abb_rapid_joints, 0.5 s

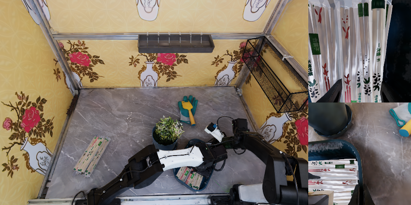R joints -7 79 38 -33 -40 -51, 264 -232 66, 31 61 -73, 79 -60 -16, 6. L joints -74 136 113 -57 -5 -39, 156 -171 18, 14 -13 -98, -56 -83 3, 61. Camera -137 62 882, 65 -2 -76, -3 -100 0
T_ROB_R: MoveAbsJ [-7.1,79.0,37.9,-32.6,-40.2,-51.1], vmax, fine, tool0;
T_ROB_R: g_MoveTo 5.5;
T_ROB_L: MoveAbsJ [-73.8,136.0,112.7,-56.7,-5.5,-39.2], vmax, fine, tool0;
T_ROB_L: g_MoveTo 60.6;

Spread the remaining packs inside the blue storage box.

T_ROB_R: MoveAbsJ [-6.8,79.3,38.3,-33.9,-39.2,-50.5], vmax, fine, tool0;
T_ROB_R: g_MoveTo 0.0;
T_ROB_L: MoveAbsJ [-73.7,136.5,112.5,-56.4,-5.4,-39.0], vmax, fine, tool0;
T_ROB_L: g_MoveTo 48.8;
